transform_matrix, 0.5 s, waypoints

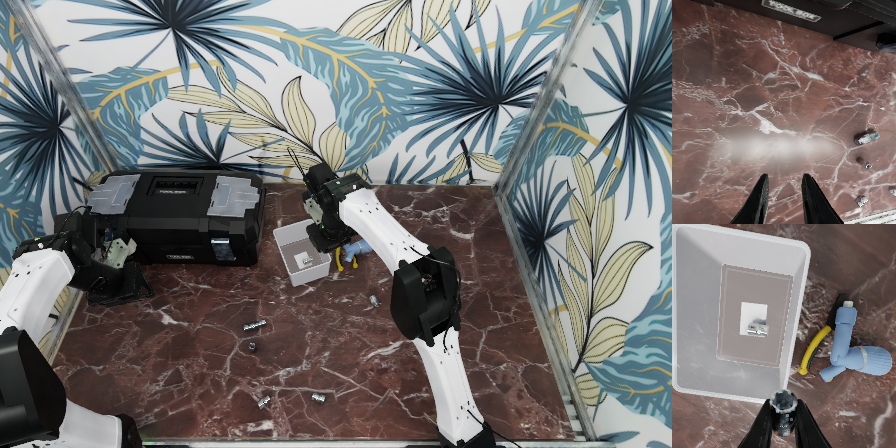R 438 -55 111, 20 12 -97, 51 -86 0, 17. L 297 333 130, 24 -27 -93, 11 -95 30, 27. Camera -108 -61 880, 62 -1 -78, 0 -100 1
right matrix: 0.836 0.510 0.199 0.438 0.497 -0.860 0.115 -0.055 0.230 0.003 -0.973 0.111; gripper: 0.017
left matrix: 0.964 0.109 0.242 0.297 0.174 -0.948 -0.267 0.333 0.200 0.299 -0.933 0.130; gripper: 0.027

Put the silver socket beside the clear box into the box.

right matrix: 0.853 0.377 0.360 0.484 0.325 -0.925 0.198 0.013 0.408 -0.052 -0.911 0.093; gripper: 0.010
left gripper: 0.026
